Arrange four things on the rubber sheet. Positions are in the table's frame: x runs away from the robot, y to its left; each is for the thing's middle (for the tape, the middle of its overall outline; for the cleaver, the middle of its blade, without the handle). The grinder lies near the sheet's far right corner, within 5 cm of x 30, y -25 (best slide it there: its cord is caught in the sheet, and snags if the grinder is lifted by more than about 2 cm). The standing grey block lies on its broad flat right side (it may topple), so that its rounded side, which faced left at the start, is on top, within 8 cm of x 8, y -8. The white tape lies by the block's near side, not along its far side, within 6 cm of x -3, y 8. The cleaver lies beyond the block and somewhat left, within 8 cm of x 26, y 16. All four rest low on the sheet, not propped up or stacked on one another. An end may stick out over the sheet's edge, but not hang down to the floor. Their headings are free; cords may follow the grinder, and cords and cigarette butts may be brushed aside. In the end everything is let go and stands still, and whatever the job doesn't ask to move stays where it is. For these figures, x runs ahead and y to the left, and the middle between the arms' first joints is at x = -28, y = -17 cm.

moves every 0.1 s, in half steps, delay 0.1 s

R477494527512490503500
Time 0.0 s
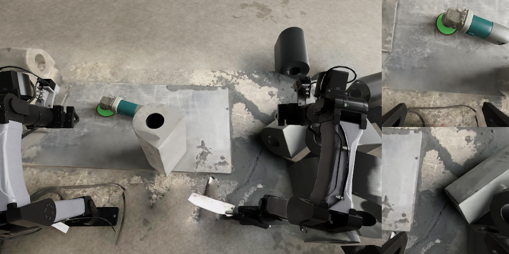C560 R588653347501585552600499500092 L396649345499589546600500502092

R451490553526482507500
R406498575533464512500
R368504581537450516500
R342504578539442520500
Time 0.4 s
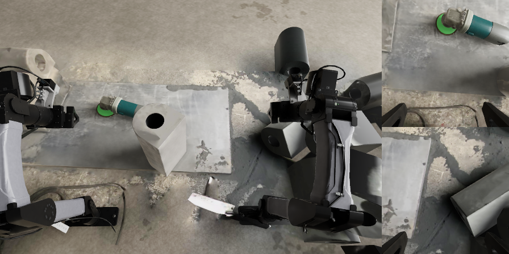C560 R581656354493582557599501511092 L396649345499589546600500502092

R332500571541438520500
R330500565539436522500
R328504563537434522500
R331514561535432520500
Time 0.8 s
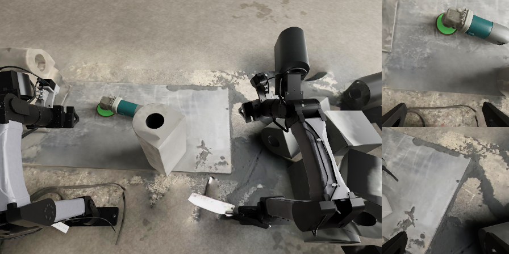C560 R556661364468573561591505542092 L396649345499589546600500502092

R329530561531430518500
R331536553527430517500
R331534549527428517500
R334536541525428519500
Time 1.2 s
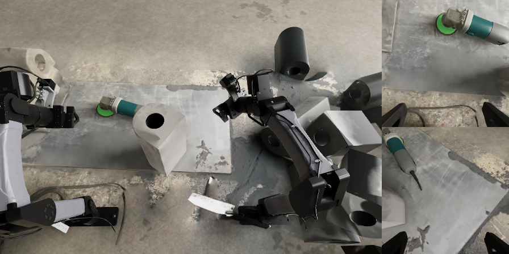C560 R531670373444565552572506569092 L396649345499589546600500502092

R336538537525428519500
R338534533523428519500
R340522536523428521500
R344518538521432521500
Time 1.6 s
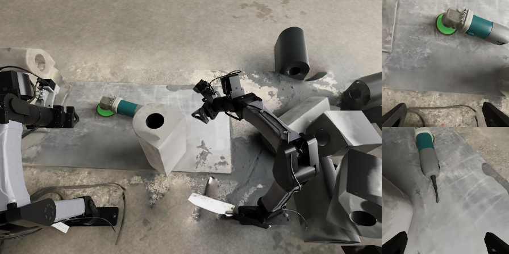C560 R508684379427560532545507589092 L396649345499589546600500502092

R348526536517436521500
R356534536513450517500
R362540537509462515500
R370542529505476510500
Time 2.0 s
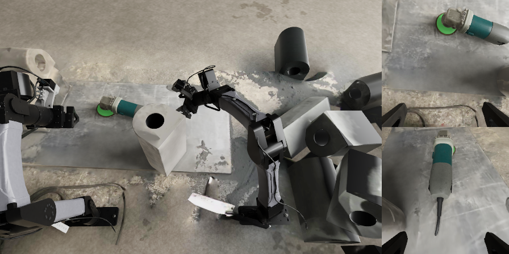C560 R485692389417554516520503598092 L396649345499589546600500502092

R377542524504486508500
R395540508500492506500
R412536503500496506500
R436526501500496504500
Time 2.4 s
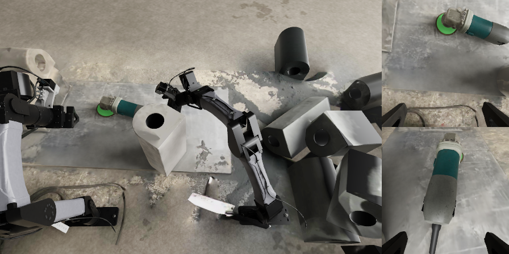C560 R467700392415551509512501599092 L396649345499589546600500502092

R454516502
R472506503
R482502503
R486500503
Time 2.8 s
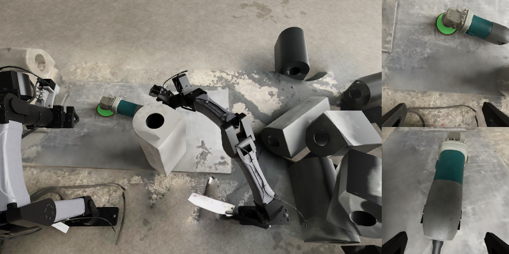C560 R462703392414551508510501599092 L396649345499589546600500502092

R486500503
R486502501
R486502501
R488504501
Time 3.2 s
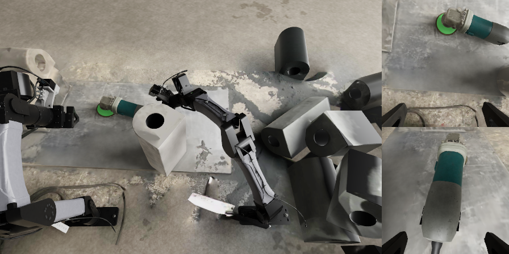C560 R461703392414550509511501599092 L396649345499589546600500502092

R492504500
R496502500
hold
hold
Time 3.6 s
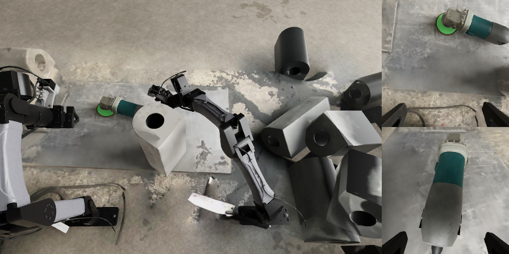C560 R460704392414550508510501599092 L396649345499589546600500502092

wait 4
R492504504500500502500
R484508505500500506500
R472524505498500506500
R462542500494500506500
R456554496492500506500
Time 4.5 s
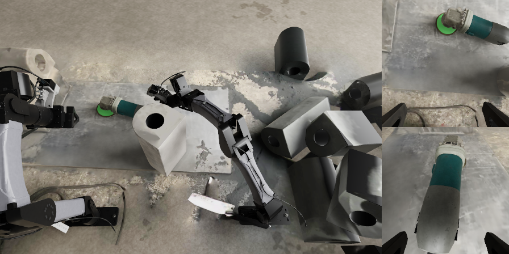C560 R457705394413548509511501599092 L396649345499589546600500502092

R454560492490500503500
R460552492492500504500
R466542496494498504500
R478526499
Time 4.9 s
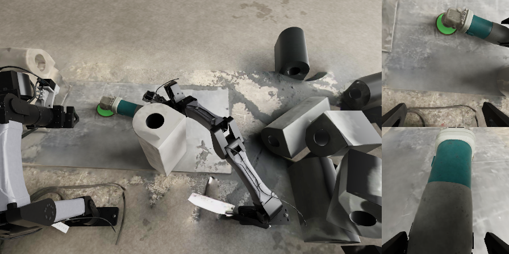C560 R450716392412548507511506599092 L396649345499589546600500502092

R484516499
R492506498
R494500498
R496498498500498500460
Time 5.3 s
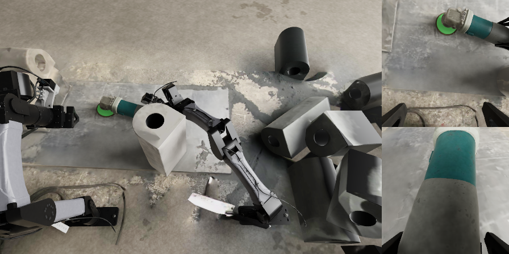C560 R448719392412547506511507599092 L396649345499589546600500502092

R498500498500498500460
R498504498500498500460
R500504502502500500460
R500504502502500498460
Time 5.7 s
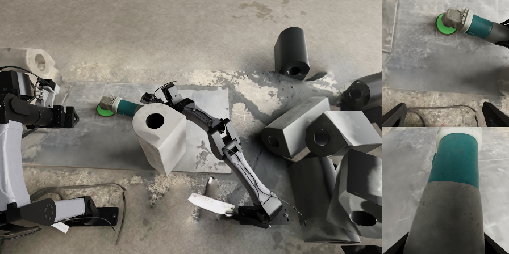C560 R448718392412547505510508599074 L396649345499589546600500502092

hold
hold
hold
hold
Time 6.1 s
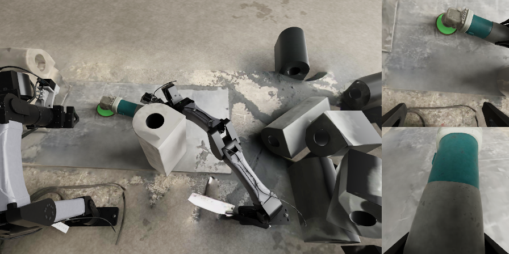C560 R448718392412547505510508599074 L396649345499589546600500502092

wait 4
R506500504
R512498505504500502490
R524494509
R533492512
R545490512
R557488515502502500490
R573484520
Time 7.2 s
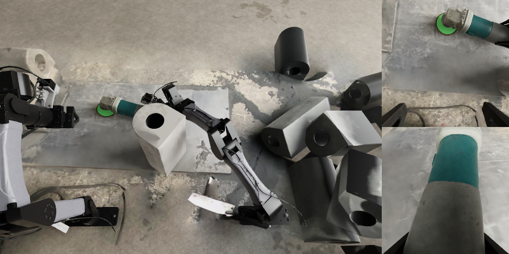C560 R448718392411546506509506599074 L396649345499589546600500502092

R587482527
R604482532496504494490
R620480538494506494490
R638480543492508494490
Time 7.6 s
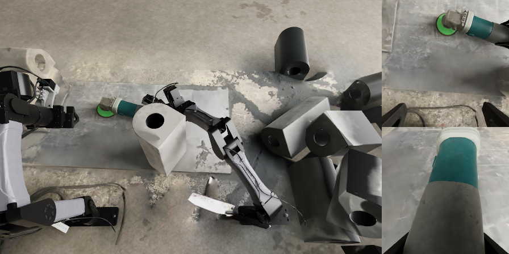C560 R449718392410543507508501600074 L396649345499589546600500502092

R650482550488510493490
R657482554488514491490
R661482559488516491490
R665480559488518491490
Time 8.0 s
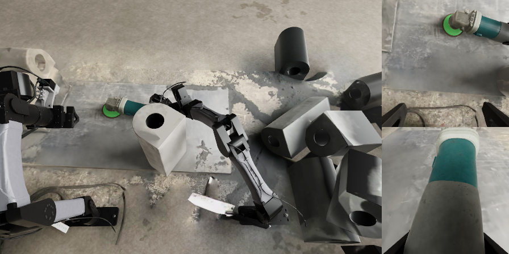C560 R457718393409542504505502600074 L396649345499589546600500502092

R671482563489520489490
R675482565489522489490
R677484567489524487490
R681482568489528487490
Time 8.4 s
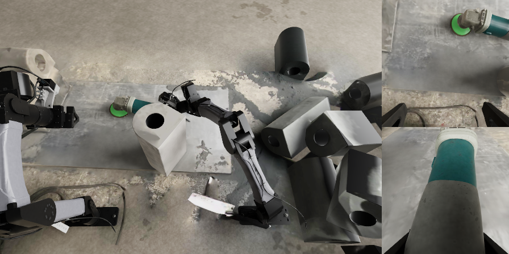C560 R467718396409541503504502600073 L396649345499589546600500502092

R683482568489528487490
R685482568489530487490
R687482568489530487490
R687484566489532487490
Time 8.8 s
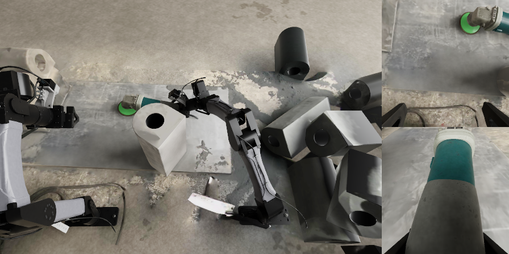C560 R478718400409540503505503600073 L396649345499589546600500502092

R689484566489532485490
R693484566489534485490
R695484566489534485490
R500500500500500500490
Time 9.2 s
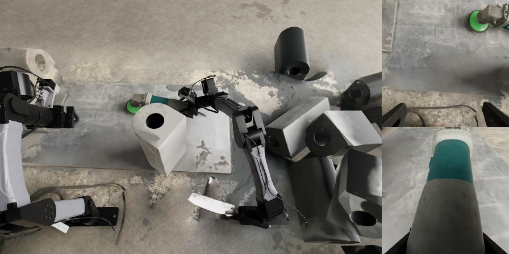C560 R487718403408540504506504600072 L396649345499589546600500502092

R500500500
R504500504
R512500509
R518498509
R526496509
R535492512
R545488512496506498490
R557486517496506498490
R571482522496506498490
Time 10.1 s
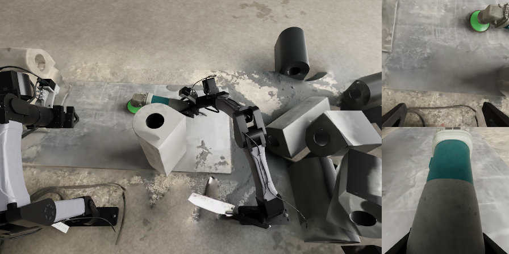C560 R488718403408540503505503600072 L396649345499589546600500502092

R587482525496508500490
R603484529496510500490
R618484532494512500490
R634482537492514502490
